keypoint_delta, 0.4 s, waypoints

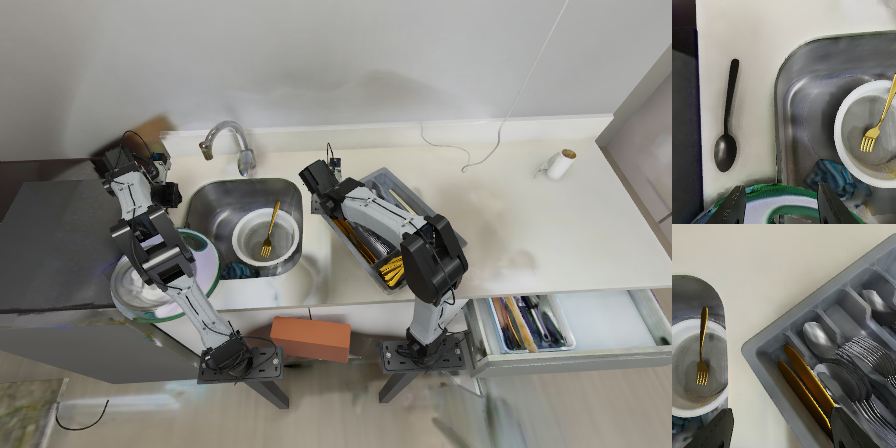R -13 783 584, -1 79 61, 100 5 -5, 63. L -482 810 617, 2 87 49, 100 -2 -1, 46. Camera 1122, 0 84 55, 100 0 0

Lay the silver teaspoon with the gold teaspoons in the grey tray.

R425532527508483521498490512 L444541545498494508512492514
